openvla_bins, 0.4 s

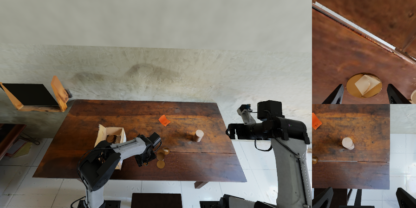R 386 135 634, -3 26 97, 100 2 2, 95. L -62 351 829, -2 66 75, 88 -35 33, 65. Camera 867, 3 -67 -74

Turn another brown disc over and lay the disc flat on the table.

128 128 128 128 128 128 255 136 109 115 142 140 124 177
